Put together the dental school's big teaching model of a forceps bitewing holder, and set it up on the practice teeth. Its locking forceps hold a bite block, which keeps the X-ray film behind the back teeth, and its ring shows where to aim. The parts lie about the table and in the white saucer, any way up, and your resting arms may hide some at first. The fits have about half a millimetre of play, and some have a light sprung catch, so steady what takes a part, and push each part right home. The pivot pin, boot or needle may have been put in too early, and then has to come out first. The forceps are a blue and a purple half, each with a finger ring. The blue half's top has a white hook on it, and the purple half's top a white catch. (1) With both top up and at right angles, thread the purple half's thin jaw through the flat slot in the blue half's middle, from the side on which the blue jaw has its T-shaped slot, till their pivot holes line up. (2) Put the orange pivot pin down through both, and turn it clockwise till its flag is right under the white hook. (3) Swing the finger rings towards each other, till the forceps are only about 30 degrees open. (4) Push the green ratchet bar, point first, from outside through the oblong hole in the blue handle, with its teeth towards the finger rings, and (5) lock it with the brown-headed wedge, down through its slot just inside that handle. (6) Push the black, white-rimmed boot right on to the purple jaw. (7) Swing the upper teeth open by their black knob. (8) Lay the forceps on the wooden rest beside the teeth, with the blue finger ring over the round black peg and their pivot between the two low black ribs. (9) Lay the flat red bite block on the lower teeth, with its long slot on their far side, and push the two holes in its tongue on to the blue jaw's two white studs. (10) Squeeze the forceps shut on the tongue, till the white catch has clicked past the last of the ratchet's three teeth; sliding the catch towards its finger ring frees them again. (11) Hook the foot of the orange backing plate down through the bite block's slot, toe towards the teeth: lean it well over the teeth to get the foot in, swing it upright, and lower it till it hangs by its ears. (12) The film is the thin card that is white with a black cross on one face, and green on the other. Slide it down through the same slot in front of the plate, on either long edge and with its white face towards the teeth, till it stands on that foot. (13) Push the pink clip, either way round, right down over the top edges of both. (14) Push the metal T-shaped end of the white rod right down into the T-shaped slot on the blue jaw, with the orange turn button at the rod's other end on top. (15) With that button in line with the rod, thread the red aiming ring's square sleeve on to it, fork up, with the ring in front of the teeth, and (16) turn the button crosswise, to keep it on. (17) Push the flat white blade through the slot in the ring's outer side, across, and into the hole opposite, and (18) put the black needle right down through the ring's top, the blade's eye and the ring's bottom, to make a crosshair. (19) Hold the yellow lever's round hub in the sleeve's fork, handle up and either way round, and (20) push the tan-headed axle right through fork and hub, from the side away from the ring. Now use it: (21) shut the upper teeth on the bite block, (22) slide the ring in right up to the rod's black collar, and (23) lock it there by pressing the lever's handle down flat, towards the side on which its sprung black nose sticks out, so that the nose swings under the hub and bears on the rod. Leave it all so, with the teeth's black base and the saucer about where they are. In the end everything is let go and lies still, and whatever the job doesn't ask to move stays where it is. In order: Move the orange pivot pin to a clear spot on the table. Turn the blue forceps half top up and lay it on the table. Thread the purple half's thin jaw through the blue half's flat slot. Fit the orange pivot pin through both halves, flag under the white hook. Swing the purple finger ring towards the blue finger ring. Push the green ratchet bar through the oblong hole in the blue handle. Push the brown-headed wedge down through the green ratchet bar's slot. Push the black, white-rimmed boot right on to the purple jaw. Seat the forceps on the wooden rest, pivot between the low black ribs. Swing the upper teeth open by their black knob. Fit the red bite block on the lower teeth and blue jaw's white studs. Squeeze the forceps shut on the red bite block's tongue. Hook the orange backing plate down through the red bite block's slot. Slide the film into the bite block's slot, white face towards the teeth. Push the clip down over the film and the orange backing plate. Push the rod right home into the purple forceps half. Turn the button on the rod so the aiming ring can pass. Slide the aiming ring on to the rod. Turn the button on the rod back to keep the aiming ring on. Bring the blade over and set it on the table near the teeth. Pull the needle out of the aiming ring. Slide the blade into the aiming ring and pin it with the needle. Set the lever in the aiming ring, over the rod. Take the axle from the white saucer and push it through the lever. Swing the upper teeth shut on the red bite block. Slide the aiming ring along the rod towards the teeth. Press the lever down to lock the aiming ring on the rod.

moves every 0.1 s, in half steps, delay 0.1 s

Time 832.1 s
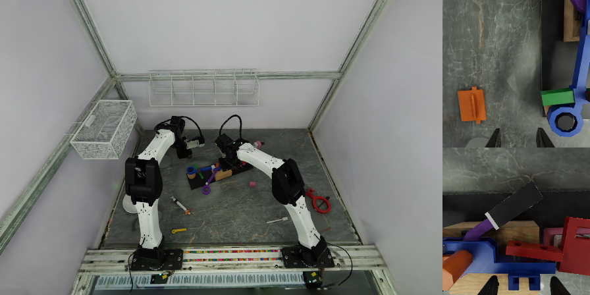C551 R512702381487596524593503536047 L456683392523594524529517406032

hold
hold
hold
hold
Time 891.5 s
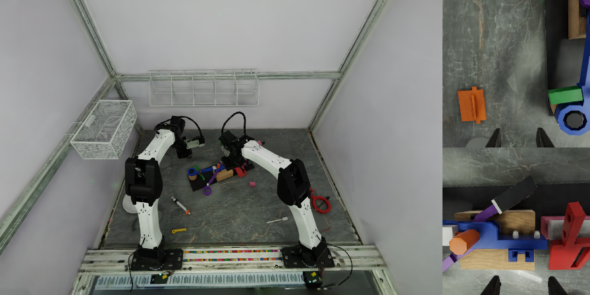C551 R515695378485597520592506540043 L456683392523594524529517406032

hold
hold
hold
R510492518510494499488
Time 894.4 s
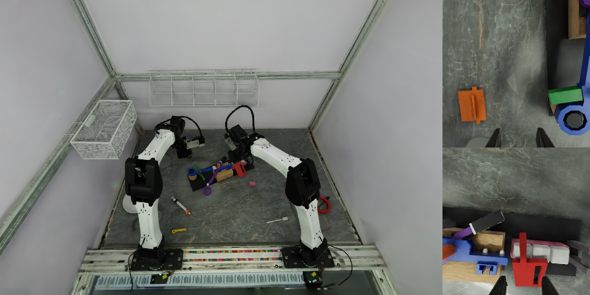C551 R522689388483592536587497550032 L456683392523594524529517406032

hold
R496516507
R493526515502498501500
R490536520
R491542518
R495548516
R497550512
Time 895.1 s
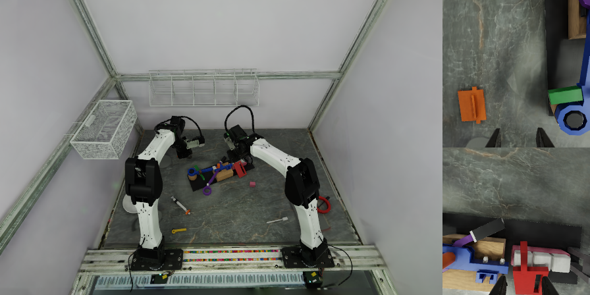C551 R520691390481590538586497550032 L456683392523594524529517406032

R499548509
R500546507495500497500
R501542506495500497500
R501542506494500498500
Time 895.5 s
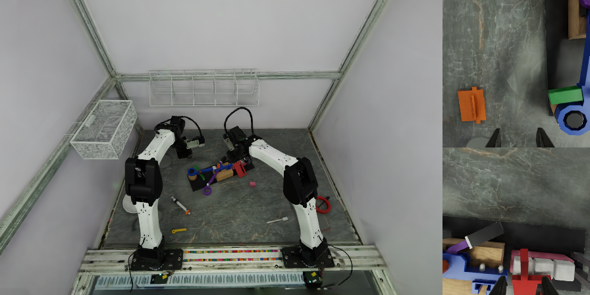C551 R520693391481590538586497550032 L456683392523594524529517406032

R501544506492500497500
R501542506492500497500
R501540503492500497500
R499530502
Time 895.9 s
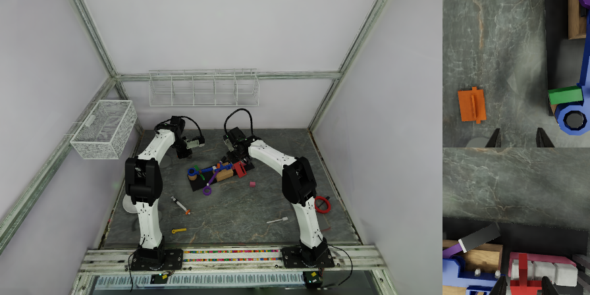C551 R521696392482591537586496550032 L456683392523594524529517406032

R499522502
R499520502
R499520502
R499520502
R498512503
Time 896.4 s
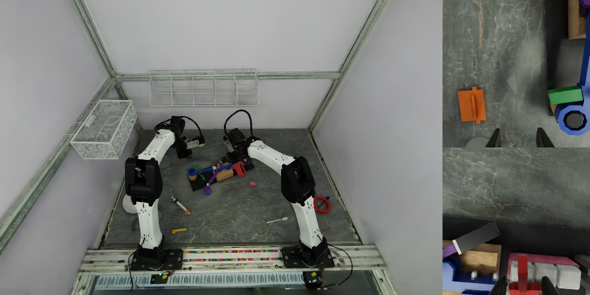C551 R521698392483592536587496550032 L456683392523594524529517406032

R496502502
R496494502
R496492502
R497494501
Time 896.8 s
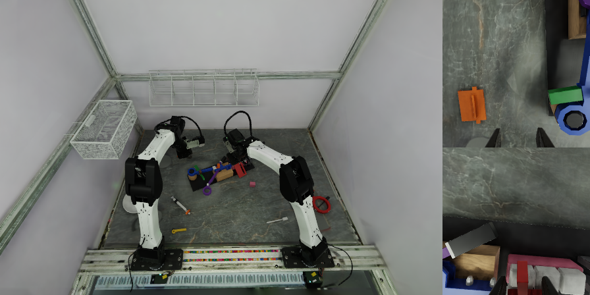C551 R521699392483592535587497550032 L456683392523594524529517406032

R497496501
R500498500
hold
hold
R501498498500500500468
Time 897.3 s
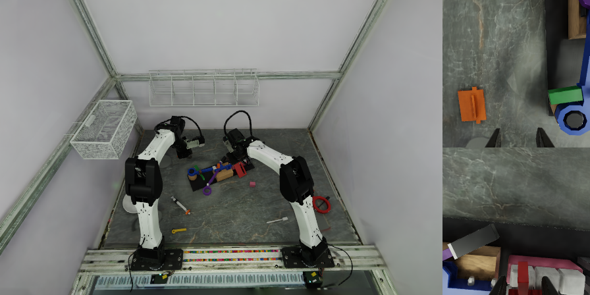C551 R521699392483592536587497550032 L456683392523594524529517406032

R501498498500500500468
R501500498501500498488
R501500498501500498493
R501500498501500498493
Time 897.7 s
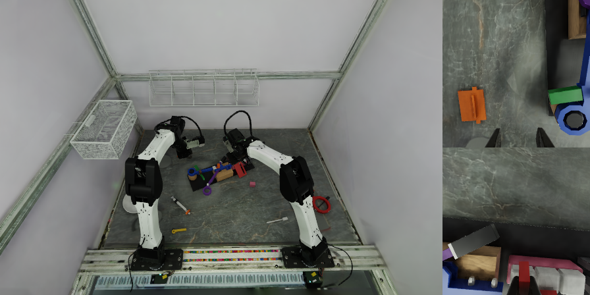C551 R520699392483592536586497550008 L456683392523594524529517406032

R501500498500500500493
R511476479492498495493
R521452459483496486493
R515436436480486483493
R504432419479476482493
R508468398474472478493
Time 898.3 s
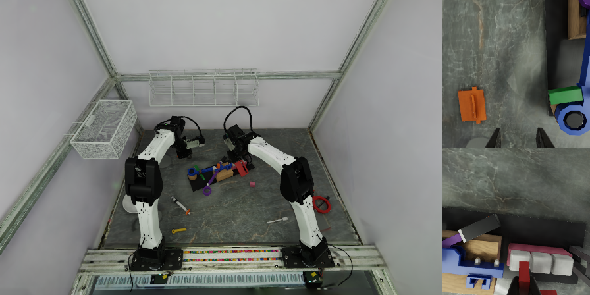C551 R522692389486595530584495554008 L456683392523594524529517406032

R510488385472470477493
R512492403477476480493
R521502409477478480493
R525510409476478482493
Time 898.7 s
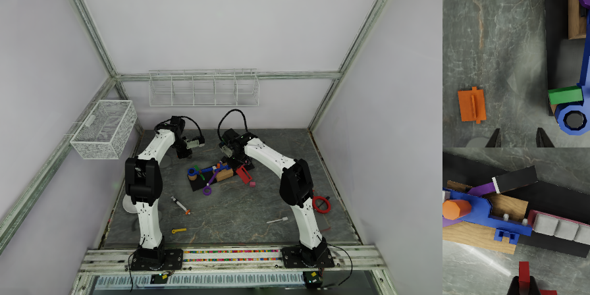C551 R521692376493598517576494565008 L456683392523594524529517406032

R526514412478478483493
R524516406476478482493
R524516406478476483493
R526514412479478484493
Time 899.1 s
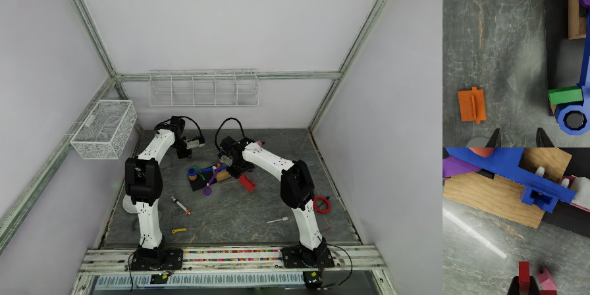C551 R523698365501600506568495573008 L456683392523594524529517406032

R529518410478478483493
R531522411478478483493
R533524412478480483493
R531528422478482486493
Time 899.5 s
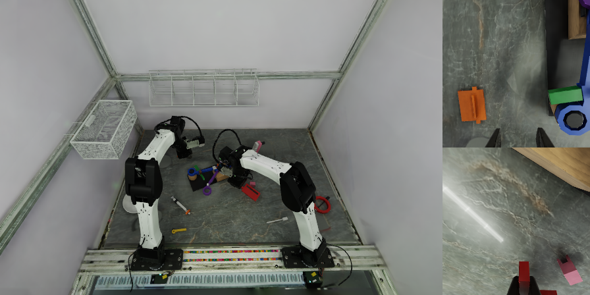C551 R527704353509599496559498581008 L456683392523594524529517406032

R527524439483486489493
R523520453487490491493
R518516461490492494493
R512512467491492496493
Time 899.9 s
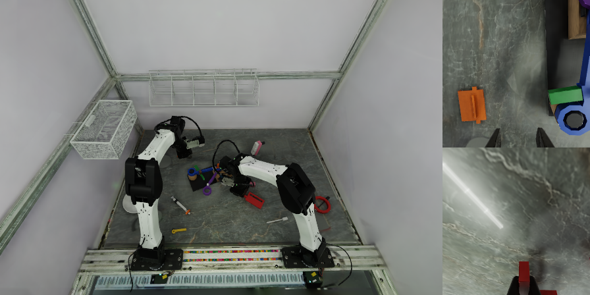C551 R530709347515598489554501584008 L456683392523594524529517406032

R511510469492492497493
R510504473492494497493
R510504478495496497493
R509506482
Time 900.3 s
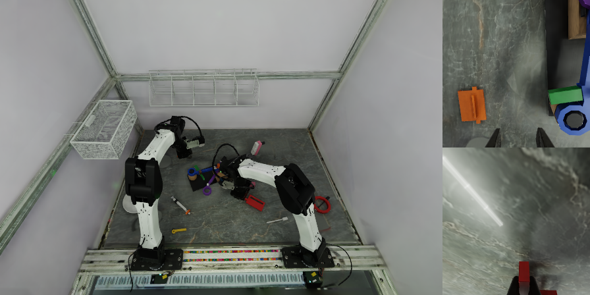C551 R530712345516598488552502585008 L456683392523594524529517406032

R509510482
R509506482495500497493
R511506483493500496493
R513508480493500493493
